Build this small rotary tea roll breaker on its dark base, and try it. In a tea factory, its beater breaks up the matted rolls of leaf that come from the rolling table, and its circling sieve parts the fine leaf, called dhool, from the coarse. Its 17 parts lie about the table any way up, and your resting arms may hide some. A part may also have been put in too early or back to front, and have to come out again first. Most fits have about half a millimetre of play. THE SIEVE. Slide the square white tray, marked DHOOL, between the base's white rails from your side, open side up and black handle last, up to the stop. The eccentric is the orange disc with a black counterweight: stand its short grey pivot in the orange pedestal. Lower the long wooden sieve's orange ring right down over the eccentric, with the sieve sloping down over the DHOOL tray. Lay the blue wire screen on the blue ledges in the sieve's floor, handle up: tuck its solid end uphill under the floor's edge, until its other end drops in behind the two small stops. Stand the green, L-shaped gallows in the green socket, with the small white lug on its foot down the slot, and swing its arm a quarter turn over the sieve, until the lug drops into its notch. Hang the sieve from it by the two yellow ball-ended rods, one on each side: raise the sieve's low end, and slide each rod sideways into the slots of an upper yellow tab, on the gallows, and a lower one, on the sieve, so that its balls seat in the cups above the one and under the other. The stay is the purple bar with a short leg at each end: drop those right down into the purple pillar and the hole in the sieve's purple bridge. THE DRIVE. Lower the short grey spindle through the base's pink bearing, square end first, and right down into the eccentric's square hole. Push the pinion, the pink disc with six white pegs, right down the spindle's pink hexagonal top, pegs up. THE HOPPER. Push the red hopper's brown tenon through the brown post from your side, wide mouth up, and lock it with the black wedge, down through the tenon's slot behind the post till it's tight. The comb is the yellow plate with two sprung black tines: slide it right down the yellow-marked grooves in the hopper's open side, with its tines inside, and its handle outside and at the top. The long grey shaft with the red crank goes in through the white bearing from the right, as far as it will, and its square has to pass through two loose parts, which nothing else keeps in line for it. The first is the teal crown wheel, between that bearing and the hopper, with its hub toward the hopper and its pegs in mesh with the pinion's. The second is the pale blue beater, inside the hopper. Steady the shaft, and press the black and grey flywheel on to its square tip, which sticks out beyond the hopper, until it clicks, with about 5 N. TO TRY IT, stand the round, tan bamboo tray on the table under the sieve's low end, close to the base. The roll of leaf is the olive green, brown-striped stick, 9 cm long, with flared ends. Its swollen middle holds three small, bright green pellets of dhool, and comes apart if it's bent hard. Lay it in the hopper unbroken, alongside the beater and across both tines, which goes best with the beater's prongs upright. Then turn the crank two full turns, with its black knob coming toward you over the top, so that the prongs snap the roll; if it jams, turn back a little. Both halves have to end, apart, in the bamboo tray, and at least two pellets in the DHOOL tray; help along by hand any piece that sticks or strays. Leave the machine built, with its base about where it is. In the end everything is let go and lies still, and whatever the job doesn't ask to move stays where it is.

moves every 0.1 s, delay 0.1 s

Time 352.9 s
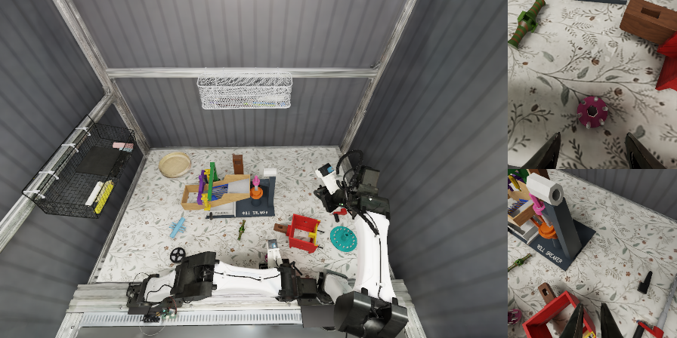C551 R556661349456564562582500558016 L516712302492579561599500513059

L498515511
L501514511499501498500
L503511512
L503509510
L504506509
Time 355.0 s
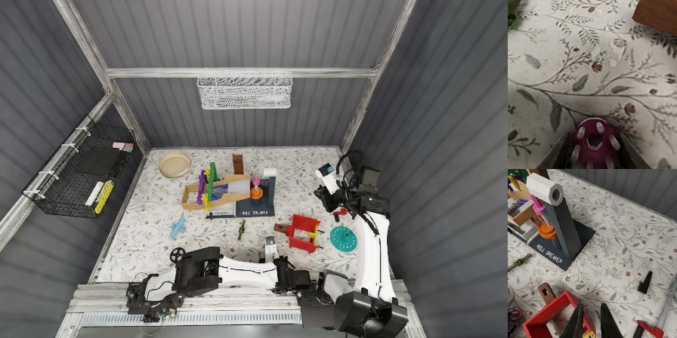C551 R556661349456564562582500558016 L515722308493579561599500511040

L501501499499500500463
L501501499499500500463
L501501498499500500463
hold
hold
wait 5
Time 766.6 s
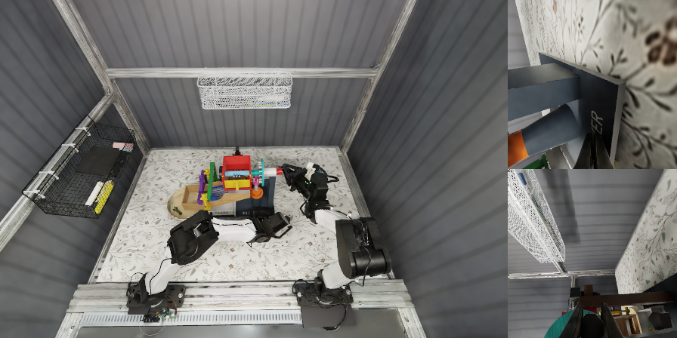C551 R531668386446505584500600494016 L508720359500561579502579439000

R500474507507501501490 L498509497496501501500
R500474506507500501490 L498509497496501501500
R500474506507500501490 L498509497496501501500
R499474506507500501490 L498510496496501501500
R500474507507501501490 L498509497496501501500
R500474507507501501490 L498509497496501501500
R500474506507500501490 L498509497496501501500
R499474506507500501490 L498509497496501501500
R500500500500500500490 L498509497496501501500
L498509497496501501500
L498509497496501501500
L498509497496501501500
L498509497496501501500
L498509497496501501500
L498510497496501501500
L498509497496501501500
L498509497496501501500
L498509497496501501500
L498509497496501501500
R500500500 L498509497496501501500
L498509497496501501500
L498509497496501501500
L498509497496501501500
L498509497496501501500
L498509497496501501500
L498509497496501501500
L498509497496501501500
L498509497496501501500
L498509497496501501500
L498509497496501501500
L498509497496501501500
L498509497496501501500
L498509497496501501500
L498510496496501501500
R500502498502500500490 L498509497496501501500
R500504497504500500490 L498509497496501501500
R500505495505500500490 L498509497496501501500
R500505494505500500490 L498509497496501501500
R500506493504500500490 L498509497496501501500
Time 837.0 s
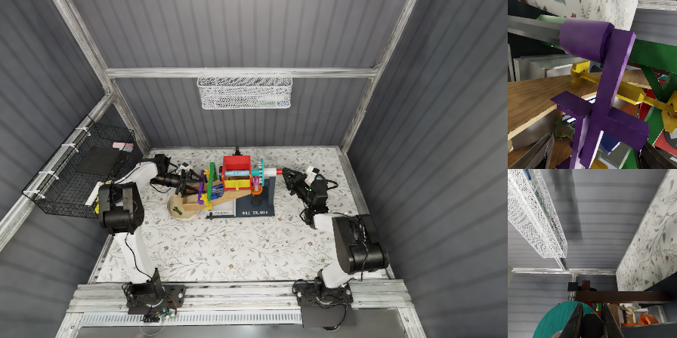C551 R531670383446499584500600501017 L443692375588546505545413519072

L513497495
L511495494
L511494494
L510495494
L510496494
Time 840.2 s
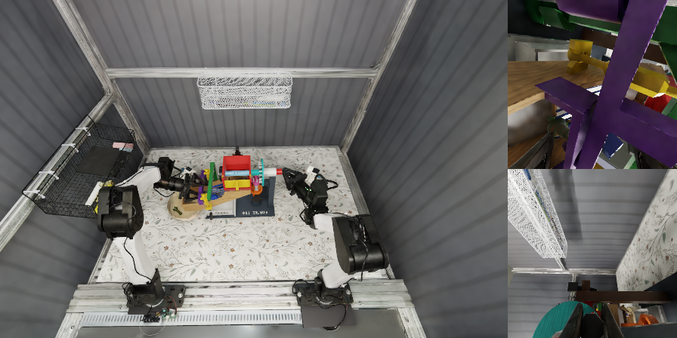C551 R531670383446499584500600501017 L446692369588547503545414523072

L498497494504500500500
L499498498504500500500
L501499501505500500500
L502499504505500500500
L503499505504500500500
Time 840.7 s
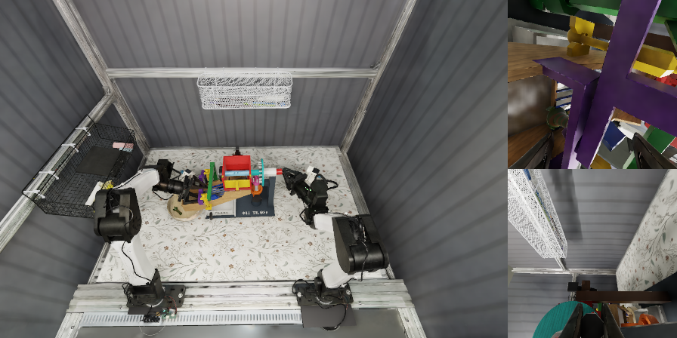C551 R531670383446499584500600501017 L446692366588547503545414522072

L505498505503500500500
L506498505503500500500
L506499505503500500500
L505499505503500500500
L504499507503499500500
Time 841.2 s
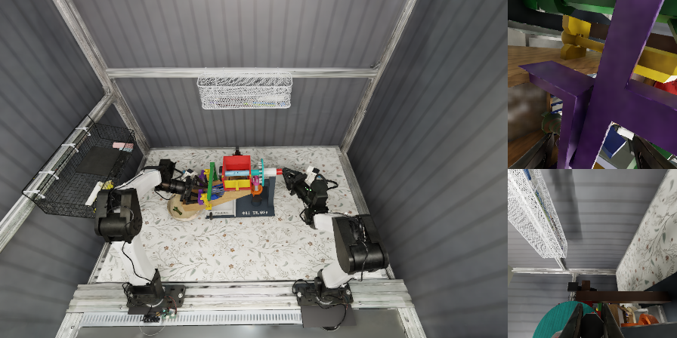C551 R531670383446499584500600501017 L448692367588547503545413522072

L503499508503499500500
L502500509503500500500
L502500510504500500500
L503500512504500499500
L503501514504500499500
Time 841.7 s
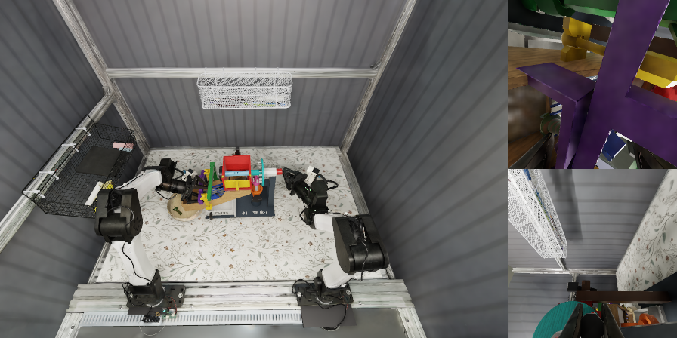C551 R531670383446499584500600501017 L449692367588547504545414523072

L503501513504501500500
L502501513505501500500
L502501513505501499500
L502501513505501499500
L502501512505501499500
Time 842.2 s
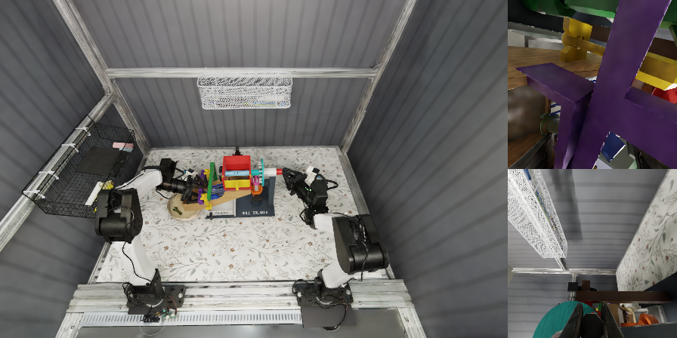C551 R531670383446499584500600501017 L449692368588548504546414524072

L502501513505501499500
L502501511505501499500
L502501511506501499500
L502501510506501499500
L502501510507501499500
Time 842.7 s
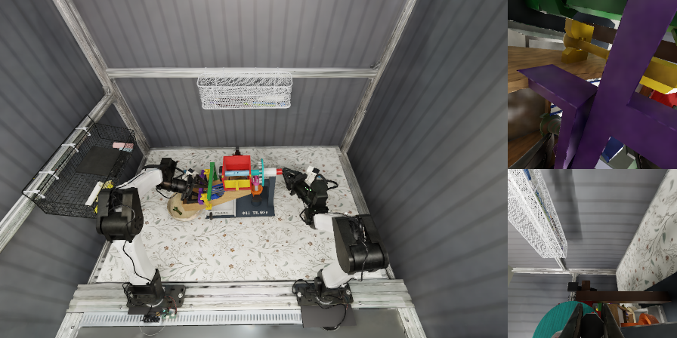C551 R531670383446499584500600501017 L449692368588548503546415526072

L502501510507501499500
L502501510507501499500
L502501510507501499500
L502501510507501499500
L502501510507501499500
L502501510507501499500
L502501510507501499500
L502501510507501499500
L502501509507501499500
L498500508507501499500
L494499508507501499500
L491499508507501499500
L488498508507501499500
L486497507506501499500
L484496504505500499500
L485498496500500501500
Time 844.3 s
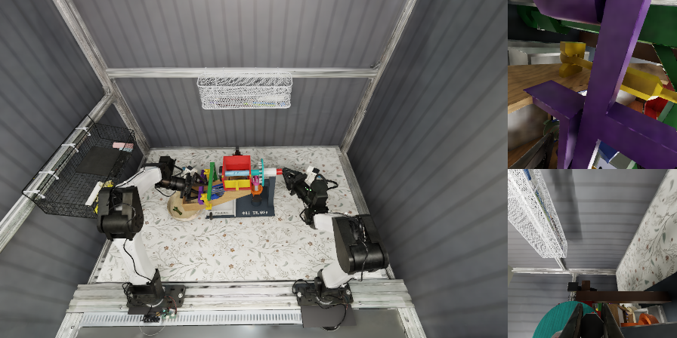C551 R531670383446499584500600501017 L446691372588548506546413517072

L485499490496500502500
L487500489495500507500
L488503488494500513500
L488505486494500517514
L488504486494500519514
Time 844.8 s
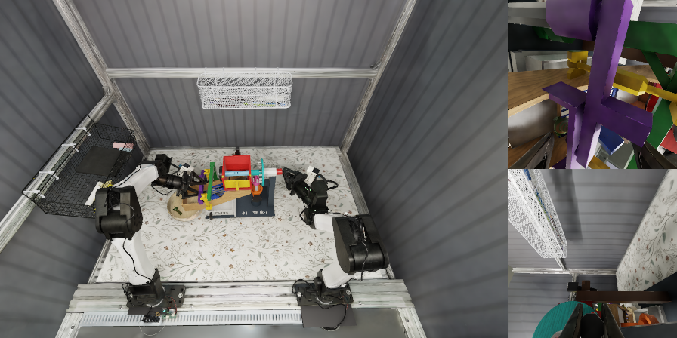C551 R531670383446499584500600501017 L443691372585553506551416516075

L489501485494500520508
L490497484495500520500
L489495484495499520500
L488494483495499521500
L487494484495498521500
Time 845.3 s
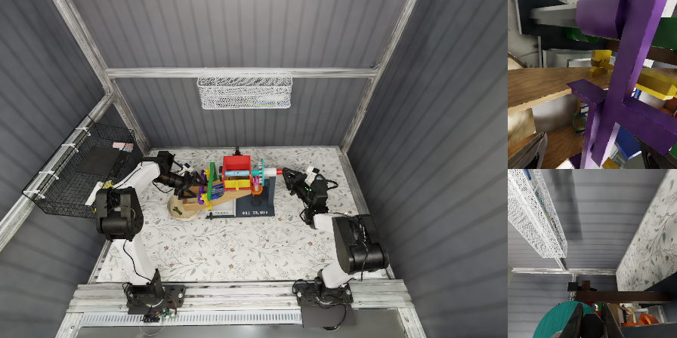C551 R531670383446499584500600501017 L441694371572570504568429516086

L487494483495498521500
L486494483495498521500
L486494483495498521500
L486493483495498522500
L485493482495497522500
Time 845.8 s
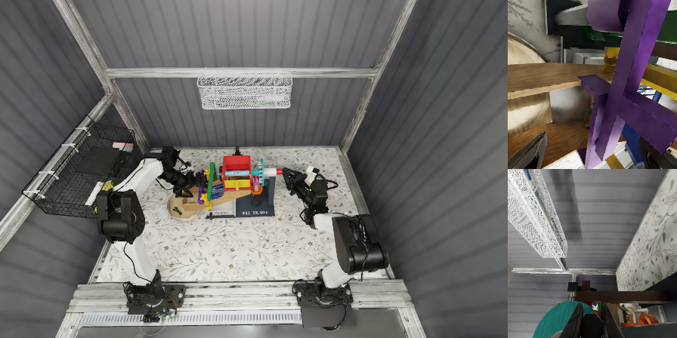C551 R531670383446499584500600501017 L440694370554584503583446515086

L485492482495497521500
L484492482496497520500
L484491483496497520500
L484491483496497520500
L485491484496497515500
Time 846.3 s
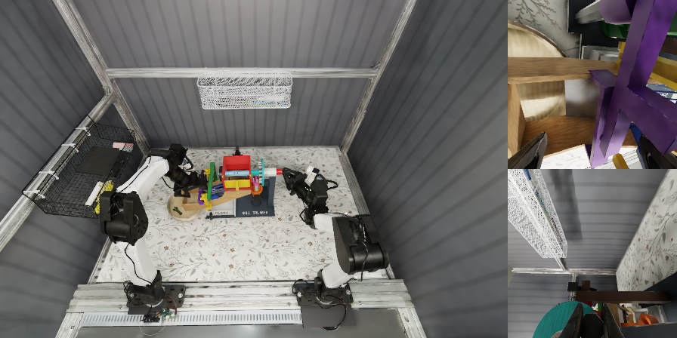C551 R531670383446499584500600501017 L438694369533594501593467514086

L486492485496497511500
L486494485496496507500
L488493486497497506500
L490493487497497504500
L490493487497497504500
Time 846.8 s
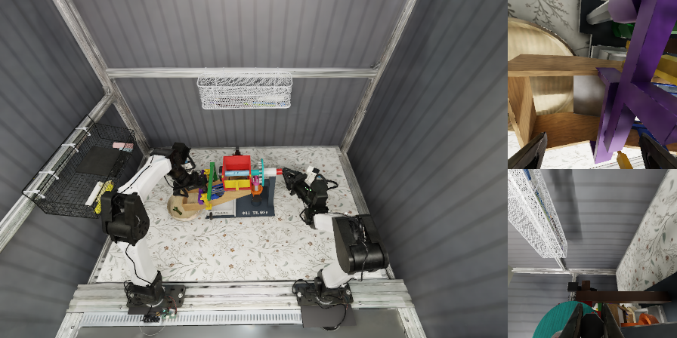C551 R531670383446499584500600501017 L437693368527596501595473515086

L492493488497498503500
L494495491498498502500
L496499494
L498501497
L499503499
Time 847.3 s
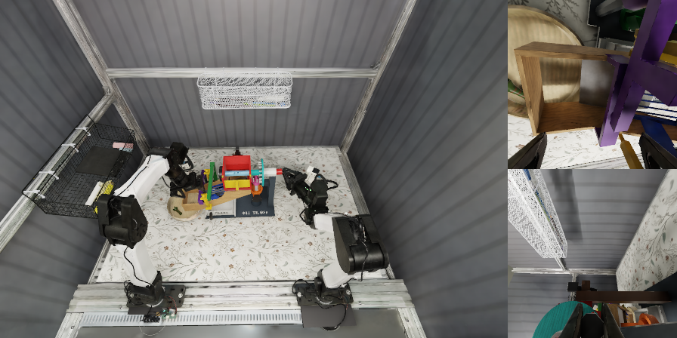C551 R531670383446499584500600501017 L435691365524597500596476517086

L500503499
L500503500
L500503500
hold
hold
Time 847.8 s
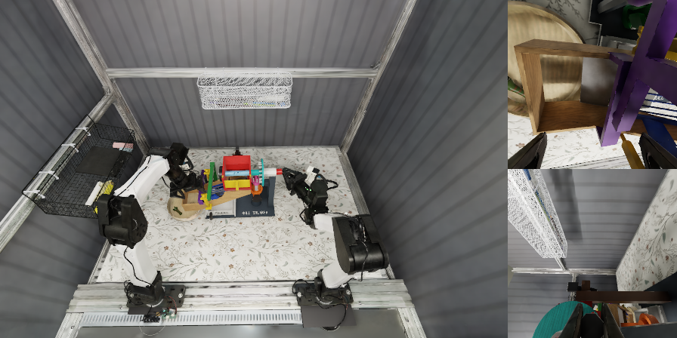C551 R531670383446499584500600501017 L435691364524597499596477517086

hold
hold
hold
hold
hold
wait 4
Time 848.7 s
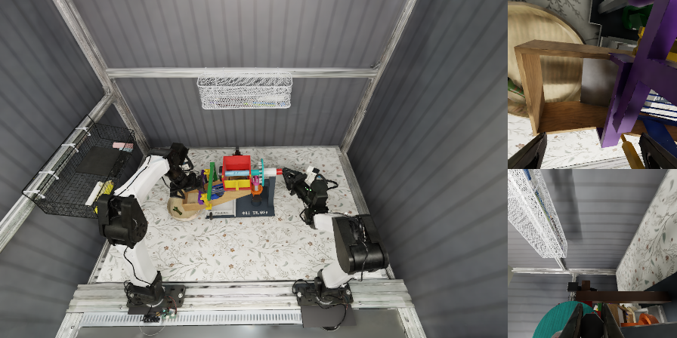C551 R531670383446499584500600501017 L435691365524597500596476517086

hold
L502504500497500499500
L503508500494500498500
L503511501491501497500
L504514501488501497500
L504514500488501497500
L505512497489502497500
L505509495491502497500
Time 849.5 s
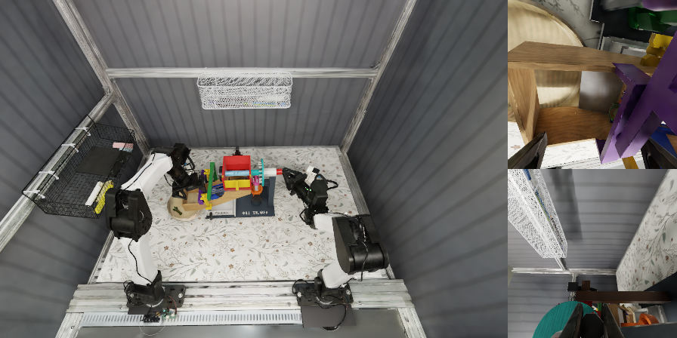C551 R531670383446499584500600501017 L436696366527596490595476521086

L504508495493502498500
L504508495495502499500
L503508496496502499500
L504510496497502499500
L504512496497502499500
L505514496497502500500
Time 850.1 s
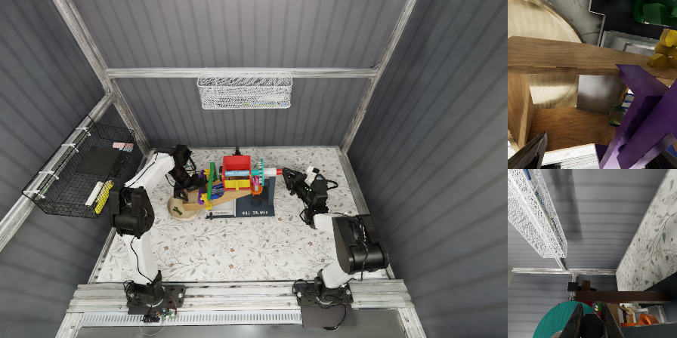C551 R531670383446499584500600501017 L437698365528595487594475522086

L504513497
L504513498
L505513497
L506513498
L506513498
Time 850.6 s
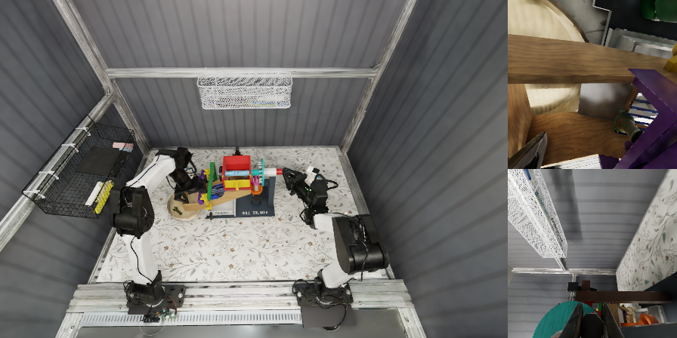C551 R531670383446499584500600501017 L437701365528595486594475522086

L505510497499501501500
L504508497499500503500
L502505498499500505500
L501502498500500506500
L499501498501500507500
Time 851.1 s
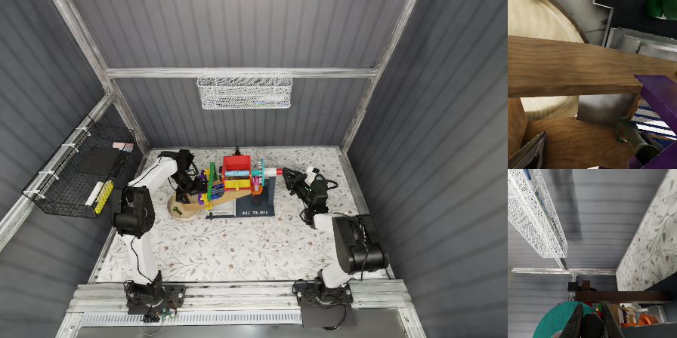C551 R531670383446499584500600501017 L438703364526596486595477521086

L499500499501500508500
L498499498502499508500
L497498498502499508500
L496497498502499509500
L495497498502499509500
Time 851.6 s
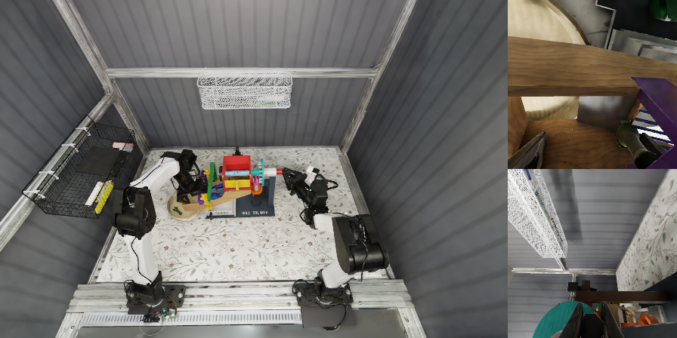C551 R531670383446499584500600501017 L438704364522597488596481522086

L495497498502499509500
L494497498502499510500
L493497498502499510500
L493497497503499510500
L493497497503499510500
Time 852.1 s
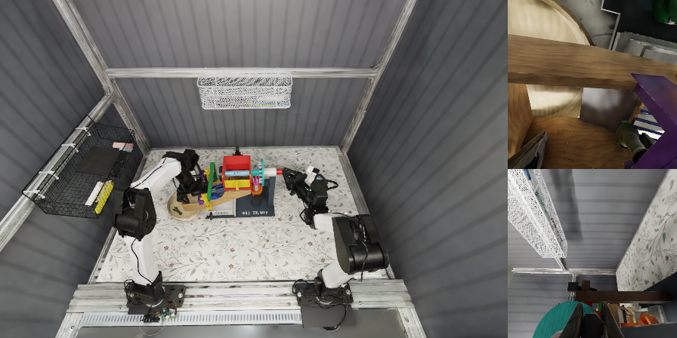C551 R531670383446499584500600501017 L438703364515598490597487522086

L492497497503499510500
L492497497502499510500
L492497497502499510500
L492497497502499511500
L491497497502499511500
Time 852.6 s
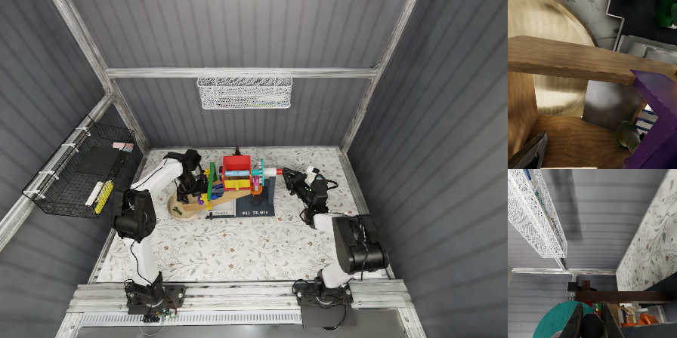C551 R531670383446499584500600501017 L437703364509599494597493523086

L491498497501499510500
L491498497501499508500
L491498497500499507500
L492499497500499506500
L492498497500499506500
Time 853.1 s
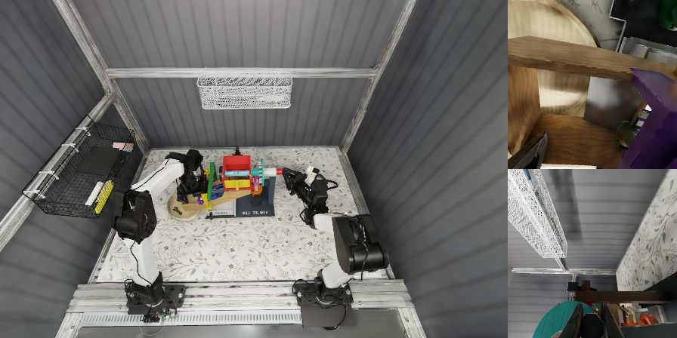C551 R531670383446499584500600501017 L437702364506600495597496523086

L492499497500500506500
L492499497500500505500
L494500496499500504500
L494500496
L494500496
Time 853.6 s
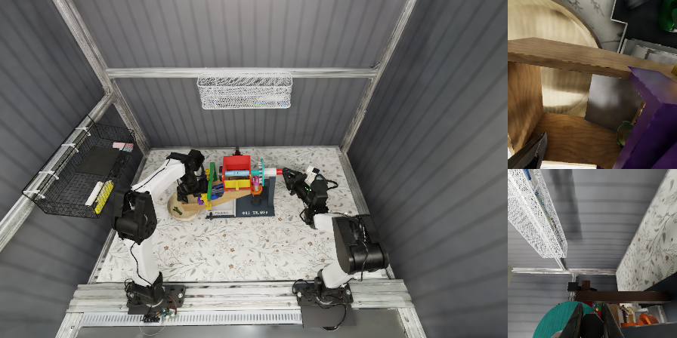C551 R531670383446499584500600501017 L437702364502600496597499523086

L495500496
L495500496
L495500497
L495500497
L495500497
L496500497
L496500497
L496500497
L496500497
L496500497
L496500497
L497500497
L497500497
L497500498
L497500497
L497500497
L497500497
L497500498
L497500498
L497500497
L497500498
L496501498498501502500
L494501498498502503500
L493501498498503504500
L492502499498504505500
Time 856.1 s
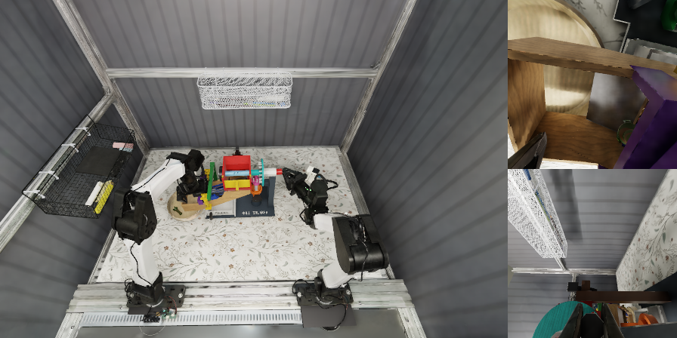C551 R531670383446499584500600501017 L436702364501600496597500523087

L493503499498504504500
L493504499498503504500
L494504499498502503500
L494504499498502503500
L494504499498502503500
L494504499498502503500
L494504499498502503500
L494504499498502503500
L494504499498502503500
L494504499498502503500
L494504499498502503500
L494504499498502503500
L494504499498502503500
L494504499498502503500
L494504499498502503500
L496505499498502501500
L497505499498503498500
L498505499498503496500
L500506499497503493500
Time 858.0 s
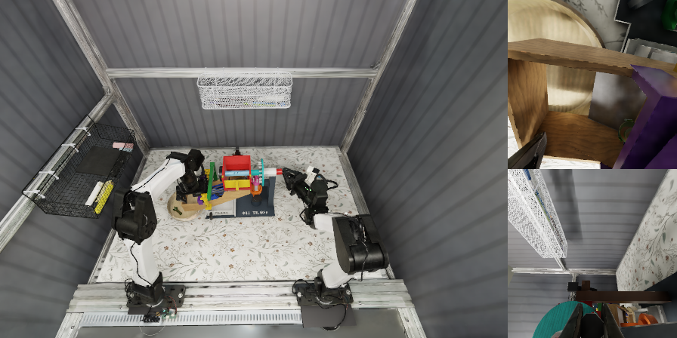C551 R531670383446499584500600501017 L436701364500600496598501521087

L502506499497502491500
L503506499497502489500
L505506499497502489500
L506506500497502488500
L508506500498502487500
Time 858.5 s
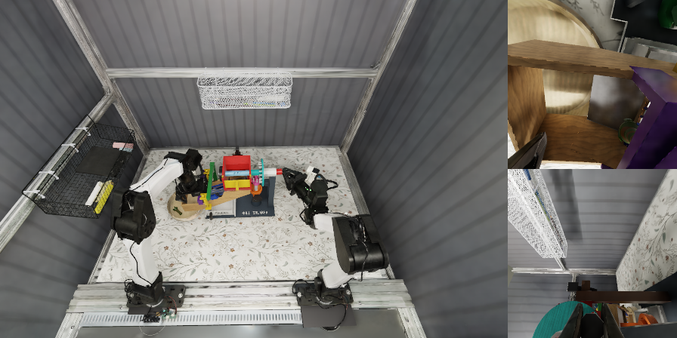C551 R531670383446499584500600501017 L436702364505600495598496520087

L509506500498502485500
L511506499497502484500
L512505499497502483500
L512505498495503484500
L513506496494504484500
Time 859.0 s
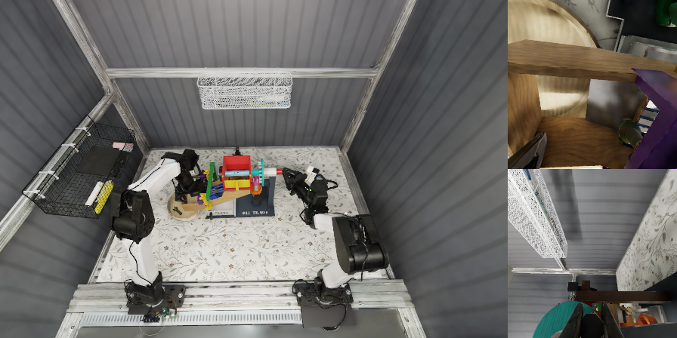C551 R531670383446499584500600501017 L436702364514599493597487520087

L514506496494505486500
L514506495492506487500
L513505495494506490500
L512504494496505493500
L511504495498504495500
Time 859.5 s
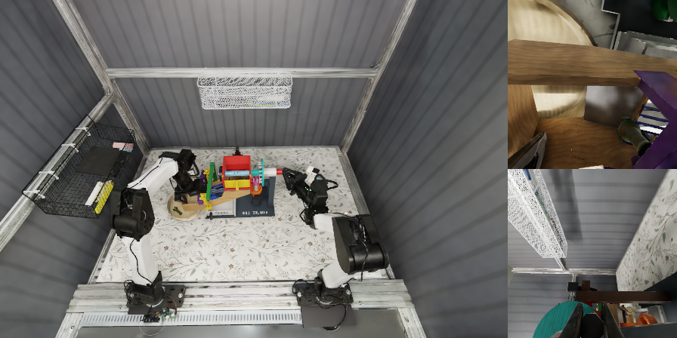C551 R531670383446499584500600501017 L436703364518598490597484517087

L509504495499504497500
L508504495500504499500
L507503495501504500500
L506503495501504502500
L505503494501503503500
L504503494500502503500
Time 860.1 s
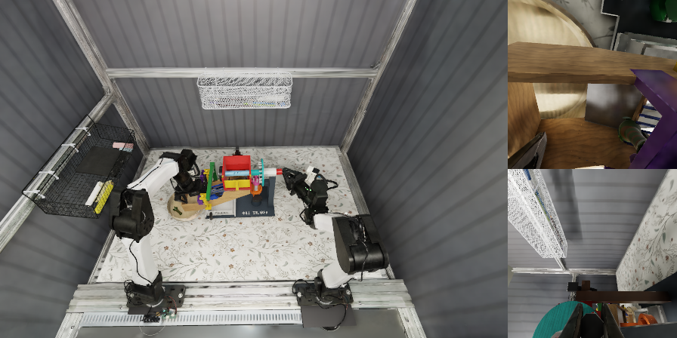C551 R531670383446499584500600501017 L436703364515599492598486516087

L503503494498501504500
L503503493497500504500
L502502493496500505500
L501502493496499505500
L501502493495499505500
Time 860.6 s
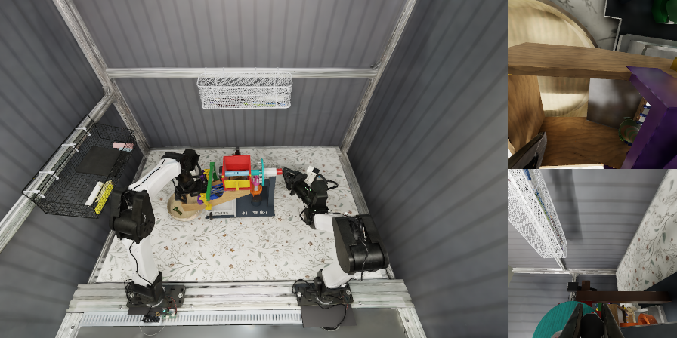C551 R531670383446499584500600501017 L436702364509599494599492515087

L500502492494499505500
L500502492494498506500
L499503492494498506500
L498503493493498506500
L498504493494498505500
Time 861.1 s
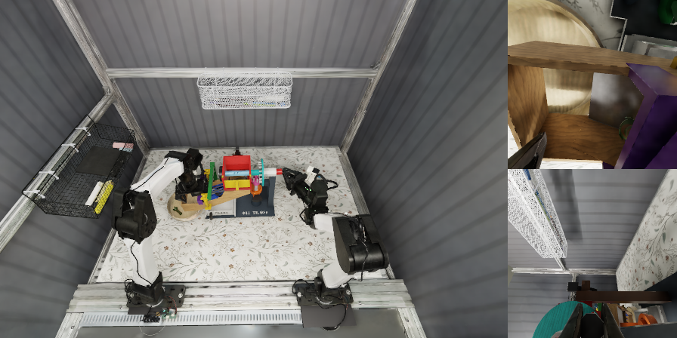C551 R531670383446499584500600501017 L435701364502600494599499517087

L498505493494499503500
L498506493495499503500
L498506493495499503500
L498506493495499502500
L498506493495499502500
L498506494495499502500
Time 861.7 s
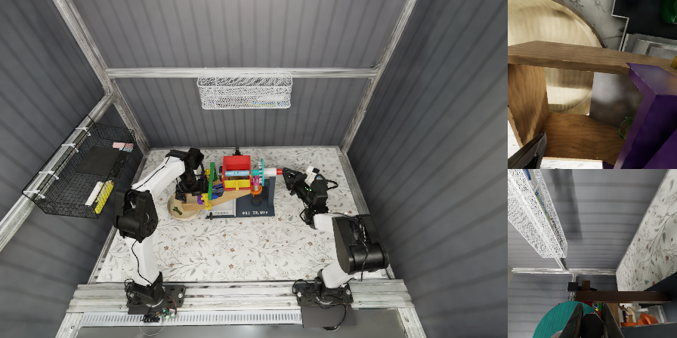C551 R531670383446499584500600501017 L436700364501600493599501517087

L498506494495499502500
L498506494496499502500
L499504493497500501500
L499504494497500501500
L499504494497500501500
